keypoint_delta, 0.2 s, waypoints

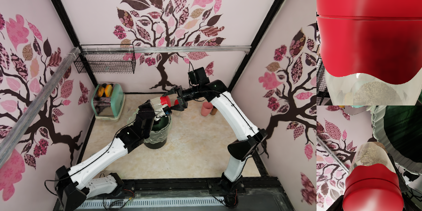R 43 504 449, -89 46 1, 39 76 -52, 66. L -34 547 453, 17 23 96, 46 84 -28, 73. Camera 881, 0 76 65, 100 0 0

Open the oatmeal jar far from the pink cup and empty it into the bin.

R501496498513523457488474547 L501496498487465511524532489
